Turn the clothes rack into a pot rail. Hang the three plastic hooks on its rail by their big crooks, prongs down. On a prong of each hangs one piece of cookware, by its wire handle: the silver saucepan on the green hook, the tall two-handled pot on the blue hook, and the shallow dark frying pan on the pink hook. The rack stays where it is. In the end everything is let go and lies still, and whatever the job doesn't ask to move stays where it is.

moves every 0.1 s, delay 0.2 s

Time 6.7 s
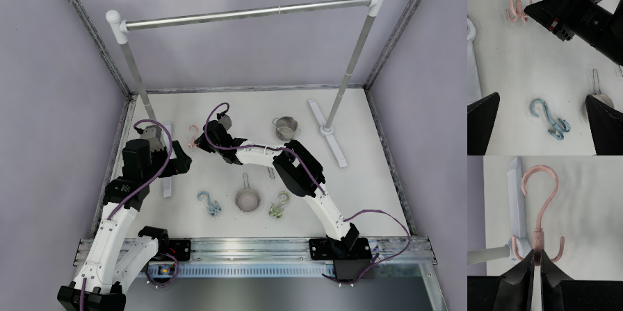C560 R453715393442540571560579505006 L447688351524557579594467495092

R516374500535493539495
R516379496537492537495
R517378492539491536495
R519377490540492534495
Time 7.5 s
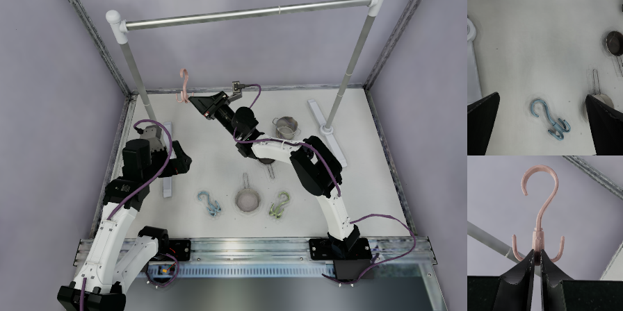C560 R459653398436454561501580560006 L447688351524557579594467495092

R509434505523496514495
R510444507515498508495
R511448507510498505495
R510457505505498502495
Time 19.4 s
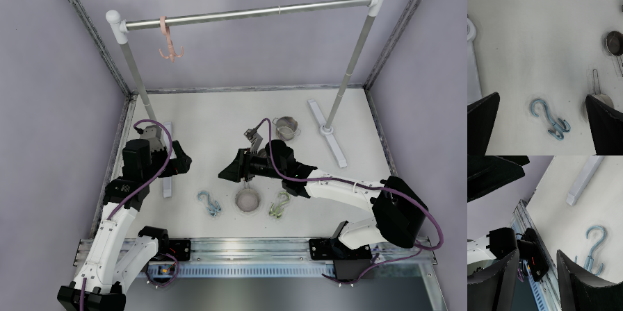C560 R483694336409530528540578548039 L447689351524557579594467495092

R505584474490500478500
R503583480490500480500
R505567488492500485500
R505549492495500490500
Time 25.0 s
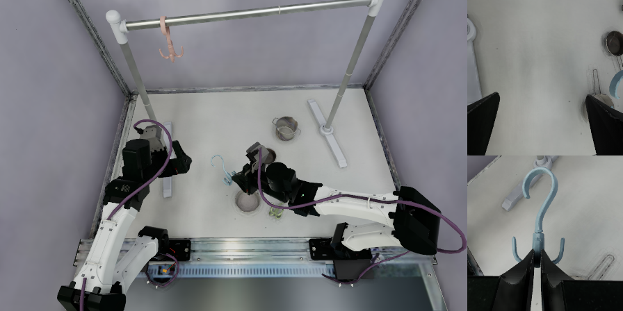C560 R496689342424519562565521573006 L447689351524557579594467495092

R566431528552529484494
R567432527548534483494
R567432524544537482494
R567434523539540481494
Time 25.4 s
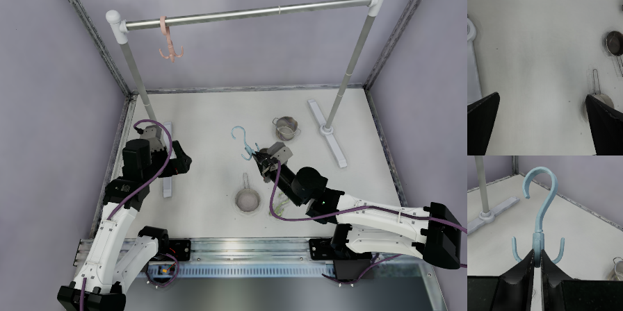C560 R514663352444483581582476552006 L447689351524557579594467495092

R568435522535542481494
R568434523530545481494
R568432525526547481494
R566428524521548483494
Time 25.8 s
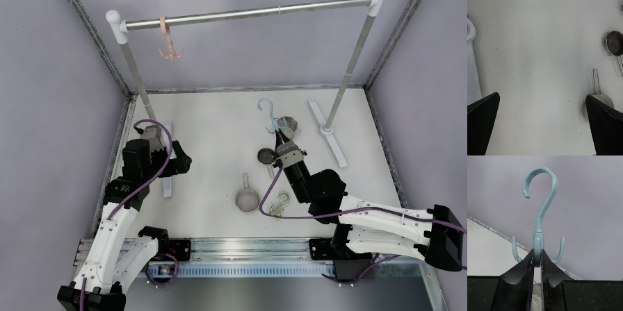C560 R529647358468464587588453513006 L447689351524557579594467495092

R565428522517548484494
R562431522511547485494
R558434523506545486494
R548440526503538489494
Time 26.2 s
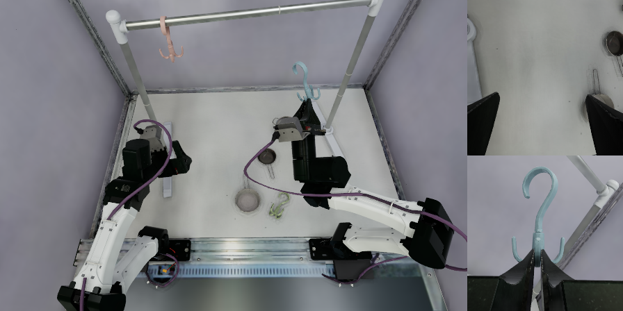C560 R546625367503449586576445465006 L447689351524557579594467495092

R537446528500531491494
R520457530498521492494
R507465532497513493494
R496476533496507493494
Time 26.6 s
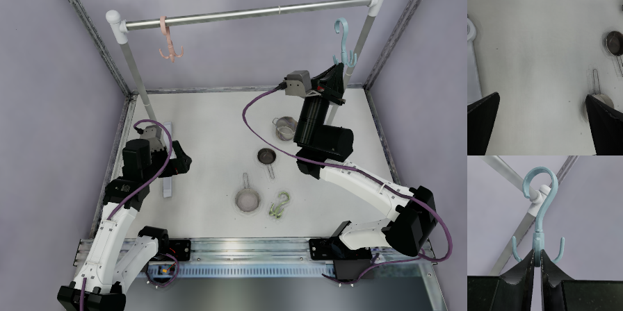C560 R560604375531443577557447438006 L447689351524557579594467495092

R491484535496504493494
R490493535495502493494
R491499534495501493494
R493502531496500494494
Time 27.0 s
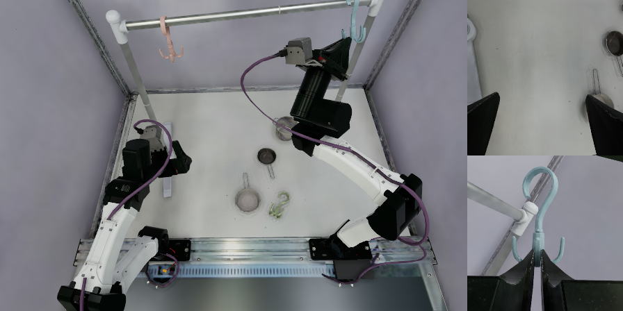C560 R559596382536443574553447434006 L447689351524557579594467495092

R494502527497499494494
R494502522498499495494
R494501517498498495494
R495500512498498495494
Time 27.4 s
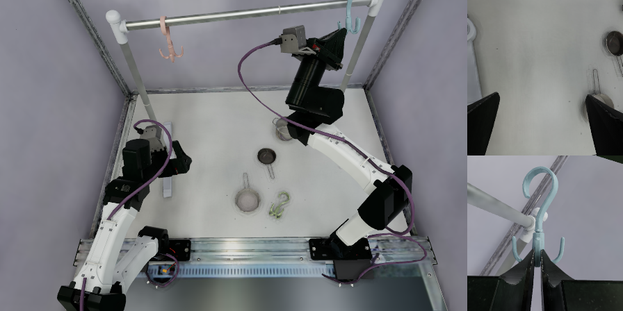C560 R559597389537445575551445434006 L447689351524557579594467495092

R496500510499498495494
R497499509499498495494
R497499508499498495494
R497499508499498495494
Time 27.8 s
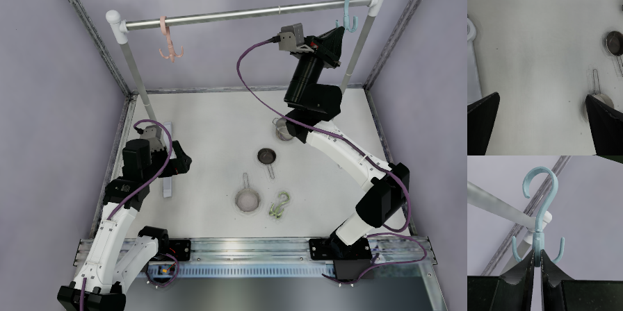C560 R558597390537445575551445434006 L447689351524557579594467495092

R497500507499499495494
R497500505499499496494
R497500503
R498501502
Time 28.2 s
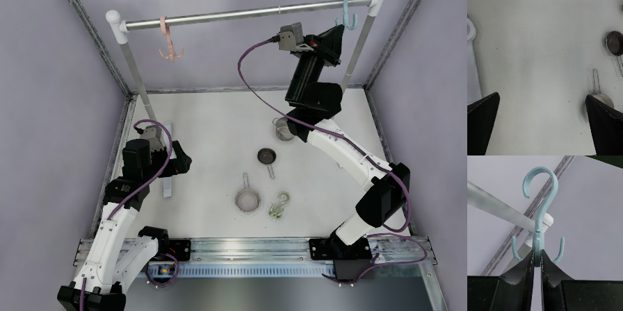C560 R558596391534444576550442435006 L447689351524557579594467495092

hold
hold
hold
hold
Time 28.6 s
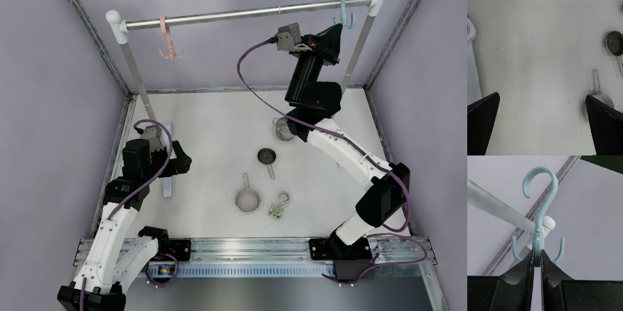C560 R557597392532444576549441436006 L447689351524557579594467495092

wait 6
R496502503499498498494
R491503508497496496494
R487506511494496492494
R483508514492496489494
R484509514491497488494
R485510513490498488494
R490510510492499492494
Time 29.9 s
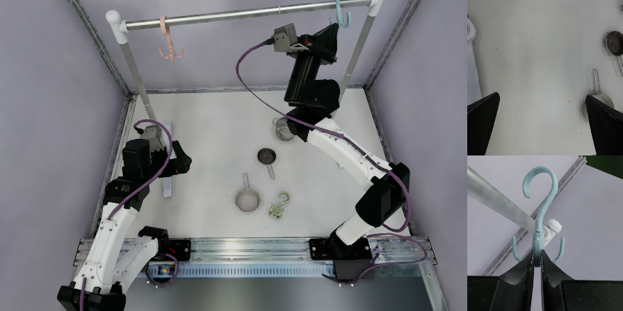C560 R554598394527446580547435440006 L447689351524557579594467495092

R495509507494500496494
R501510504495502501494
R506512502495503506494
R511516500495504510494
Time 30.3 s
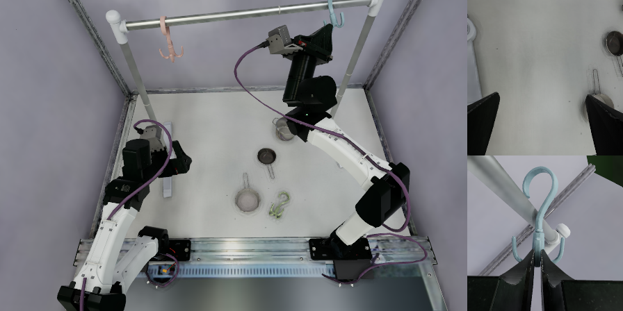C560 R552600396524449583544430444006 L447689351524557579594467495092

R514517499495505513494
R516518497496506515494
R517517495497507516494
R516516494497506515494
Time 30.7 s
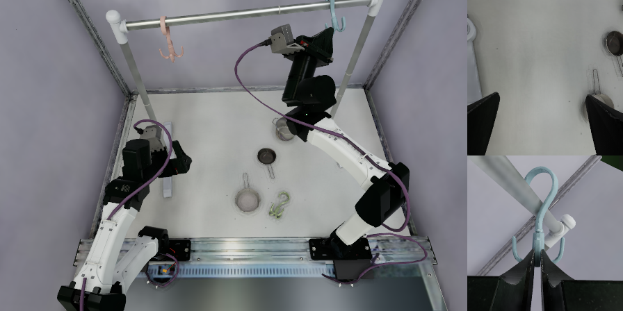C560 R555603396531454583549432444006 L447689351524557579594467495092

R514515495498506514494
R510511496499504510494
R507507496499503507494
R505504497499502505494
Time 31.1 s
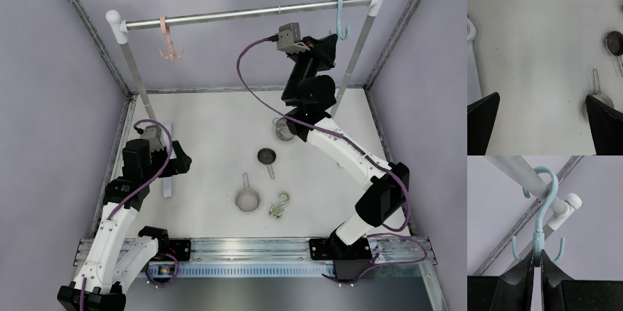C560 R559607395541460582553437443006 L447689351524557579594467495092

R503503498500501503494
R503502498
R502502498
R502502498
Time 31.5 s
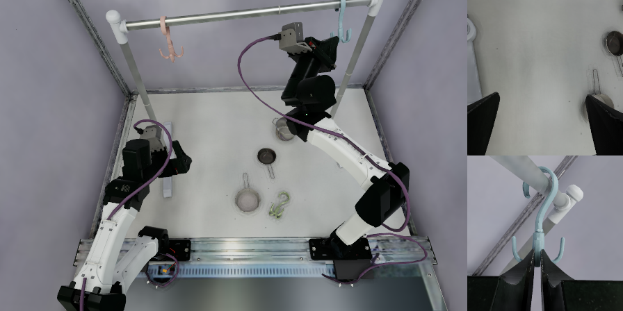C560 R559608395542461582554438443006 L447689351524557579594467495092

R502501498
R501501498
hold
hold
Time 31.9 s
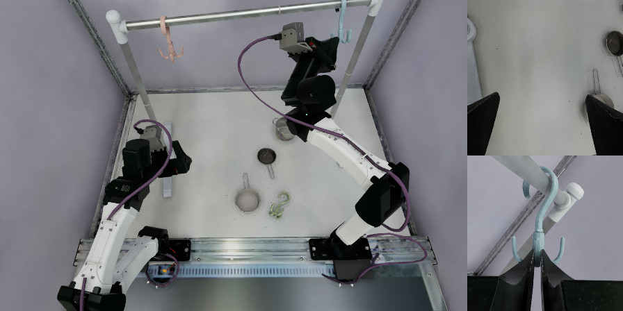C560 R560608395543462582555439443006 L447689351524557579594467495092

R500500499500500500524
R500500499500500500524
R500500499499500500522
hold
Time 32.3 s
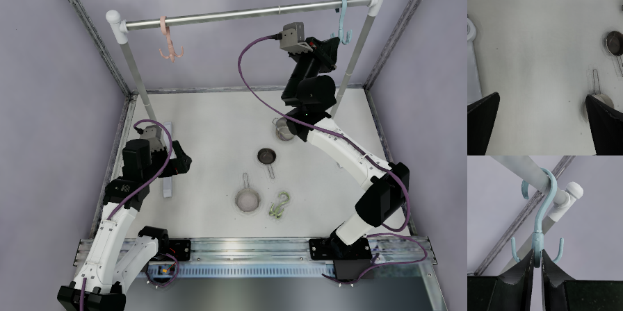C560 R560608395543462582555439443028 L447689351524557579594467495092

hold
hold
hold
hold
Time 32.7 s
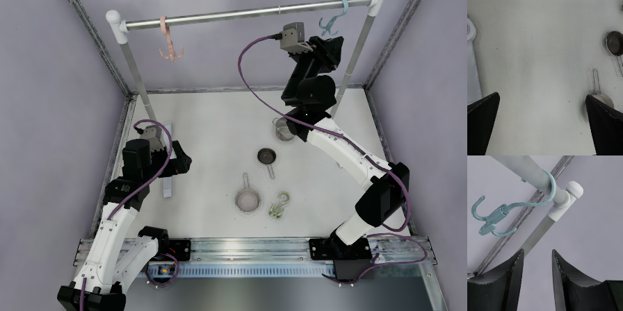C560 R560608395544462582555439443029 L447689351524557579594467495092

hold
hold
hold
hold
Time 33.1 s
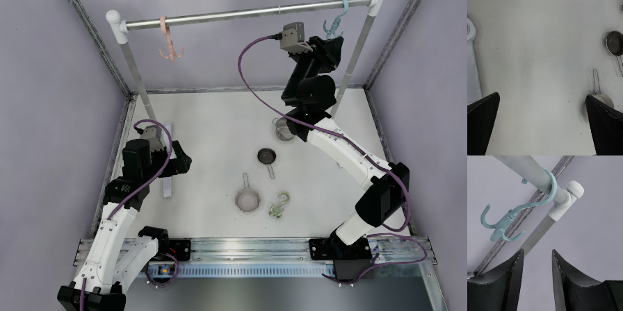C560 R560608395544463582555439443029 L447689351524557579594467495092

R499500492502501501500 L501505498496497503460
R498500484504502502500 L503510495491494506460
R489508479506497504500 L518515491487496511460
R480512475508492506500 L530514488484498514487
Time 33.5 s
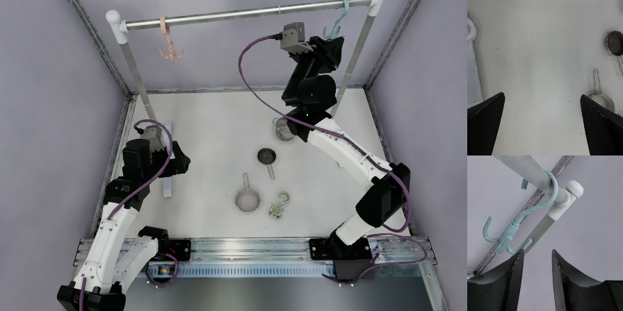C560 R560609394544463582554439443029 L448690350523559577595469495053

R480523478509482510500 L544513486485502519492
R485530481510474514500 L550514484486503523500
R498543484507467523500 L554516480491505527500
R505550486505461530500 L555517478494506530500
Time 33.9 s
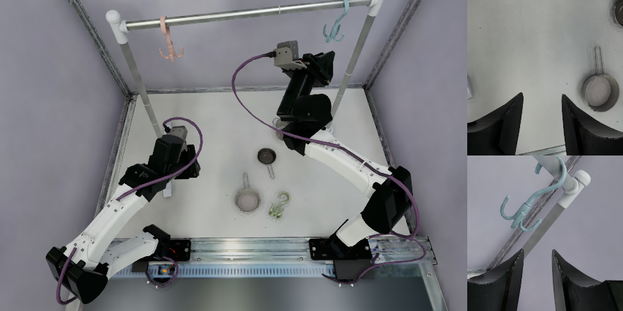C560 R555618388536463585564443448029 L465695346520575563598484488041

R507561485498459537500 L555515475501507531500
R507572486491459542500 L555512475507509532500
R498580485483462546500 L554513471513511531500
R492587483477464549500 L552512469517513531500
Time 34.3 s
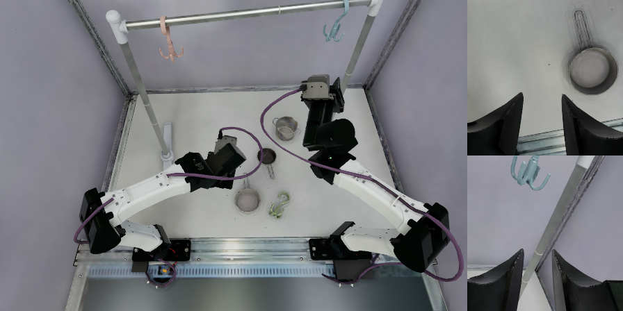C560 R564632379519468593591470471029 L489703338506583556595512471041

R487589481472469551500 L551511467521515528500
R487590478469474553500 L551509466525517526500
R488583476468481552500 L551510462527519521500
R490576475468486551500 L552511459528521517500
